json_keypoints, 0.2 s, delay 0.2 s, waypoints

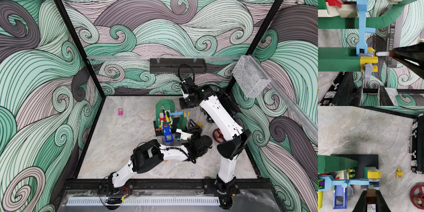R 397 -107 277, 50 4 -87, 18 -98 5, 13. L 310 -138 213, 99 15 0, 0 0 100, 25. Camera -126 57 887, 64 0 -76, 0 -100 0
{"right": {"points": [336.9, -112.1, 380.7, 393.7, -90.6, 275.8, 399.5, -123.4, 277.6]}, "left": {"points": [191.5, -156.0, 213.4, 310.2, -138.2, 235.6, 310.1, -138.2, 190.8]}}

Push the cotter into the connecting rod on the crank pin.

{"right": {"points": [336.6, -111.1, 378.5, 394.9, -97.2, 274.0, 398.3, -116.8, 275.2]}, "left": {"points": [190.1, -156.8, 204.7, 308.3, -136.5, 227.6, 308.3, -136.5, 181.9]}}
